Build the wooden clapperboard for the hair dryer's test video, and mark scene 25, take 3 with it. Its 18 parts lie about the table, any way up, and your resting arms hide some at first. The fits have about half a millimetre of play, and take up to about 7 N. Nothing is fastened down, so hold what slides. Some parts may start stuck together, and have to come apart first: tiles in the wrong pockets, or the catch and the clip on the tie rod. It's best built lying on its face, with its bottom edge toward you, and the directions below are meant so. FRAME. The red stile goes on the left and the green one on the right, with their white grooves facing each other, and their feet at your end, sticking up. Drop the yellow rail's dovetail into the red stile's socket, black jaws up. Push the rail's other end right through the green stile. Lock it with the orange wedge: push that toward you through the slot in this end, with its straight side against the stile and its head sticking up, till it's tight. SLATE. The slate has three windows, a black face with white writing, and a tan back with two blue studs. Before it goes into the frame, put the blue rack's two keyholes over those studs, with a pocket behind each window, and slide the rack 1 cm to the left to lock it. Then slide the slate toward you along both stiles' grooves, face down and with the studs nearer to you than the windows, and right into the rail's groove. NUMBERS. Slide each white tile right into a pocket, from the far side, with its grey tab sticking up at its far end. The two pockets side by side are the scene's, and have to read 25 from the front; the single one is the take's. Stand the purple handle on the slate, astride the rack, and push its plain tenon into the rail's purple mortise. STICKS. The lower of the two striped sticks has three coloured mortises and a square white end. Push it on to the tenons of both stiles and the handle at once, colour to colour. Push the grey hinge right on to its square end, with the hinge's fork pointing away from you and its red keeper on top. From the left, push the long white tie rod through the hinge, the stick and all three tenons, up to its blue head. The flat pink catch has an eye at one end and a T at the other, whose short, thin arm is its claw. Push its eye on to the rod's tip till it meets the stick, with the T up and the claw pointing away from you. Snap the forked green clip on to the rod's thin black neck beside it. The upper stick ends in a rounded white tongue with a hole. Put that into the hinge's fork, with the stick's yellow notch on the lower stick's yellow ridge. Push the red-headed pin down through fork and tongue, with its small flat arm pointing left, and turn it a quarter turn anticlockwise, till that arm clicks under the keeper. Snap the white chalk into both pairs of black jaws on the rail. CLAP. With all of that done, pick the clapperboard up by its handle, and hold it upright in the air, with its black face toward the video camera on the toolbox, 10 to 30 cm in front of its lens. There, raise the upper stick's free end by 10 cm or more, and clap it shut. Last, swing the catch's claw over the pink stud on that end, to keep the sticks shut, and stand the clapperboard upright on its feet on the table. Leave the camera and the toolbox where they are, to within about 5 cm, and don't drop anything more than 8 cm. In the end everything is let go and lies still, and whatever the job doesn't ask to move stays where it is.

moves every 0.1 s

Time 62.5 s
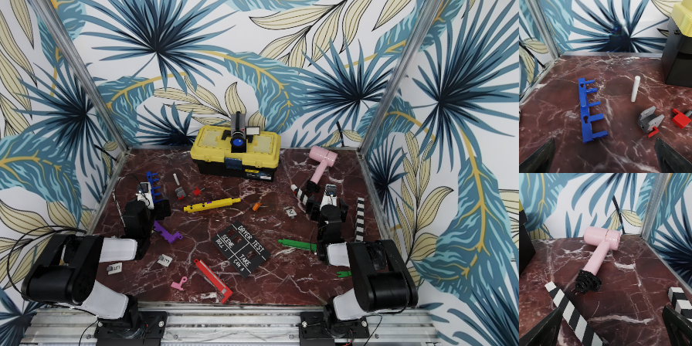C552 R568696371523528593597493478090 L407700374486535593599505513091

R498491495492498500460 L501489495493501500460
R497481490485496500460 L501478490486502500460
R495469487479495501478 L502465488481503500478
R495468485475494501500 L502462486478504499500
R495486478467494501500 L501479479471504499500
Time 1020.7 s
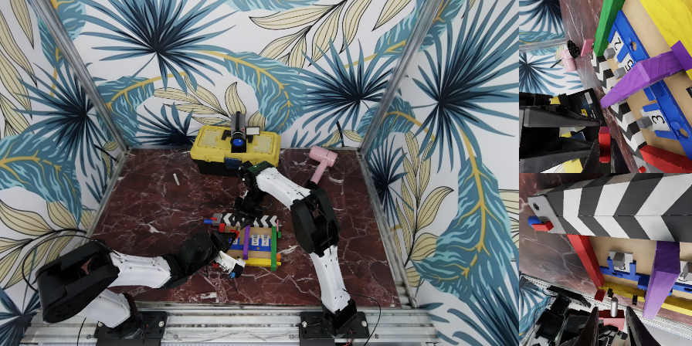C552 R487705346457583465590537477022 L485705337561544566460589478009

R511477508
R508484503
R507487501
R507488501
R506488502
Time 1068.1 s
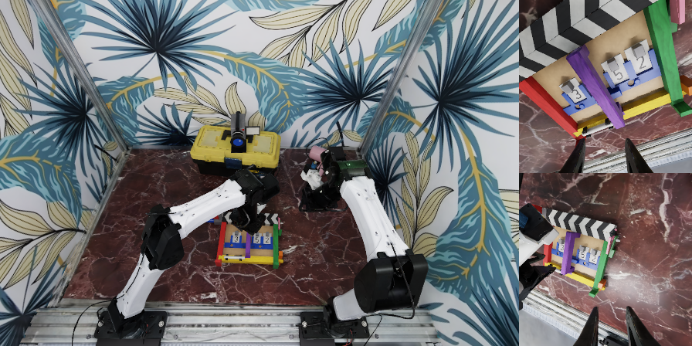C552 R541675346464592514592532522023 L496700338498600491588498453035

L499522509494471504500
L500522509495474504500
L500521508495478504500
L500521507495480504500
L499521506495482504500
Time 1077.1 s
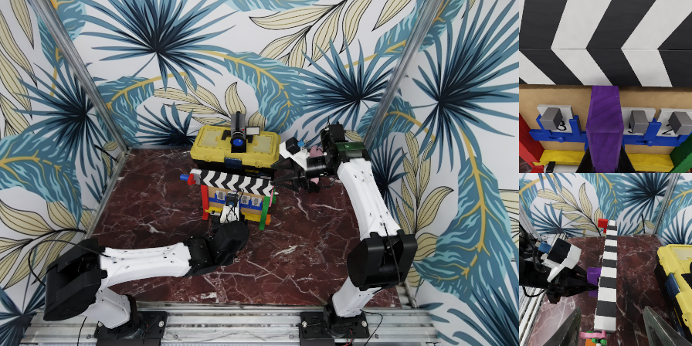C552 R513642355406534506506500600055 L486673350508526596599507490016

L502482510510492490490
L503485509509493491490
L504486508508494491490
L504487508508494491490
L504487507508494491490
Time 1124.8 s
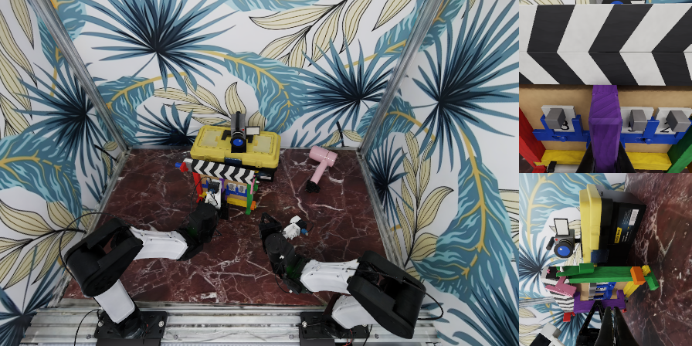C552 R509687350478519596510598482000 L473688373518520596598502481016

R482488516512504507500 L489502504506490496490
R483488515511504507500 L490503502504492498490
R484489513510504506500 L491505500502494499490
R485491511509503505500 L492507500502495500490
R489494507507502503500 L493508500501495500490
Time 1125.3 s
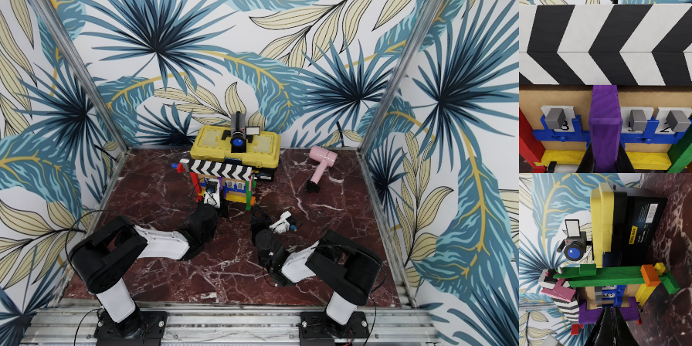C552 R503686357483508598503600493000 L471687374515515598599499485016

R491496505505501502500 L494508499501496500490
R492497504505501501500 L495508498500497501490
R491499504504501501500 L496505498
R493502501 L497505498
R493502501 L498505498
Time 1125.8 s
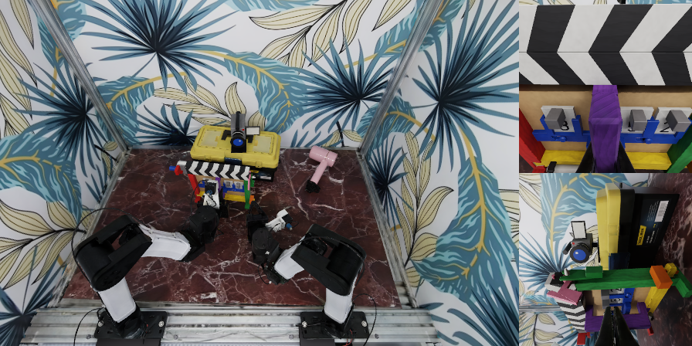C552 R501685360486502599499600498000 L470688374511514598599499489016

R492502501502500499500 L499505498
R492504502 L500504499
R493505501 L501502500
R494504499501499498500
R495503499
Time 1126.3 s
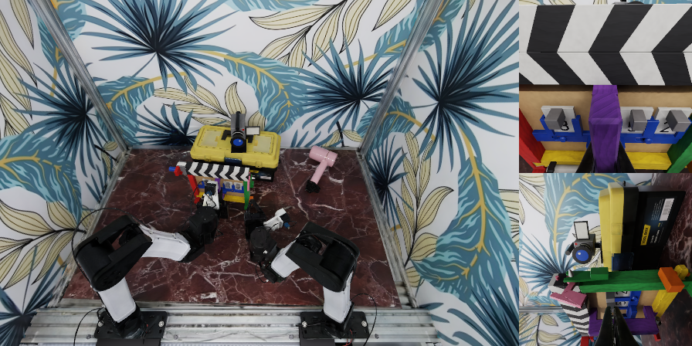C552 R499685361487499599497600500000 L470688374511514598599499489016

R495505498500499497500
R496505497500498497500
R496504497500498497500
R496505497499498497500
R496506497499498497500
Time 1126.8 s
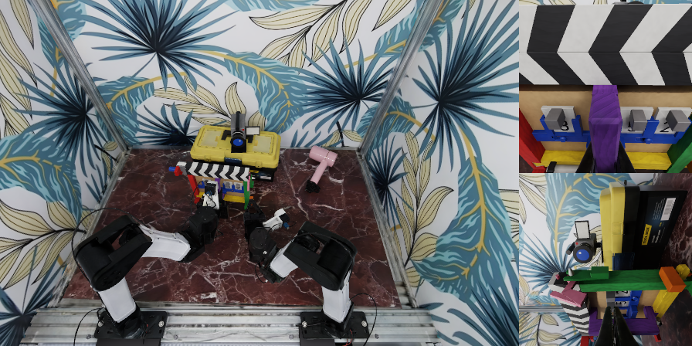C552 R499685361487499599498600501000 L470688374511514598599499489016

R497505498499498498500
R498505499
R499503499
R500503499
R500503499
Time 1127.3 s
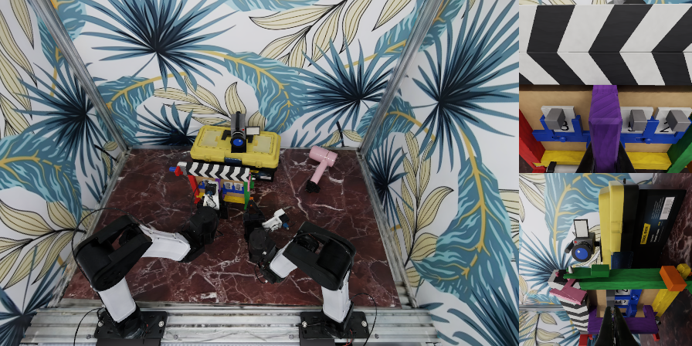C552 R498686361487499599499600501000 L470689373511515598599500489016

R500502499
R500502499
hold
hold
hold
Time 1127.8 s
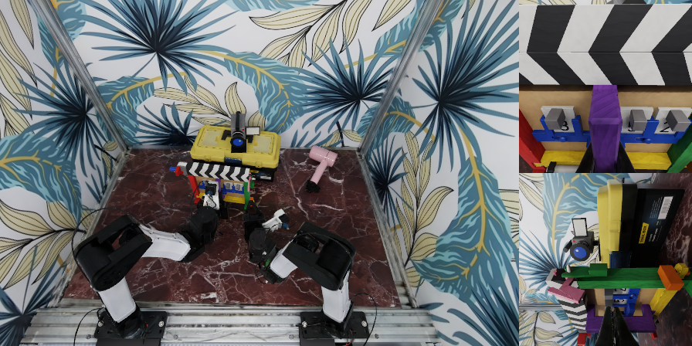C552 R498686360486500599500600500000 L470689373511515598599500489016

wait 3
R498492508499499500500
R495484516
R494482523
R495479526501500503500
R498483521501500503500
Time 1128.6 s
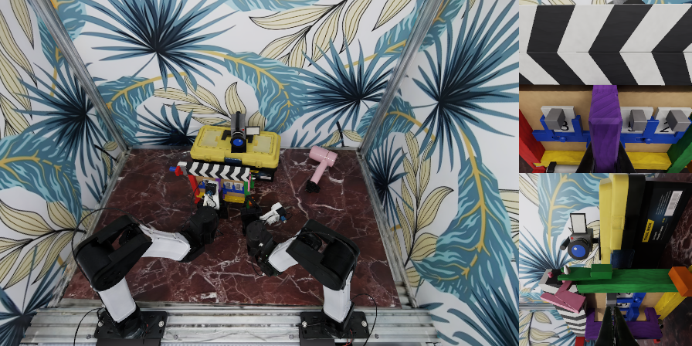C552 R496684365484502599502600498000 L470689374511515598599500489016

R499485516
R499480509500500503500
R499474505501500504500
R501469502502501505500
R502467501502501505500
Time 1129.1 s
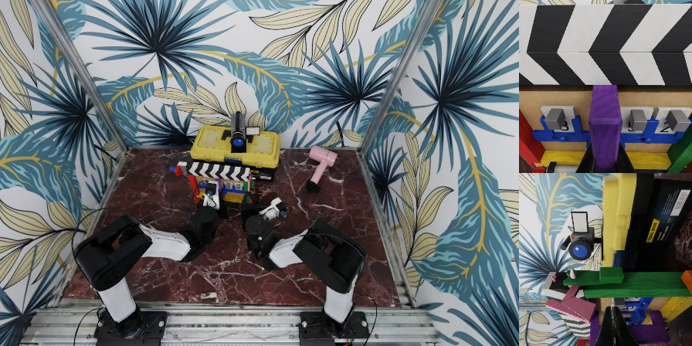C552 R495681367483504599504600497000 L470689374511515598599500489016

R502469502502502505500
R502469503502502504500
R502469504502502505500
R502469505502501505500
R502469505502501505500
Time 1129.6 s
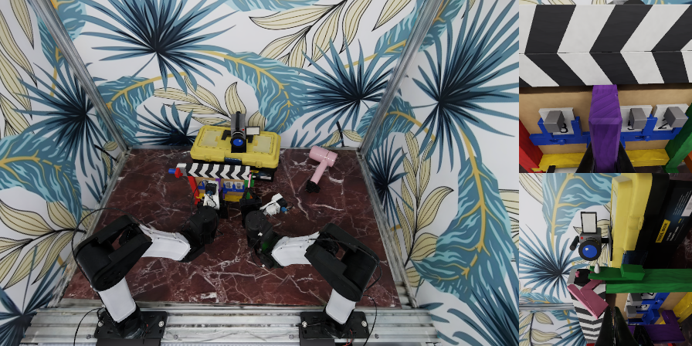C552 R496675367483504599504600496000 L470688374511515598599500489016

R502469506502501505500
R503474506502502505500
R503478505502502505500
R503482504502502505500
R504483504503502505500
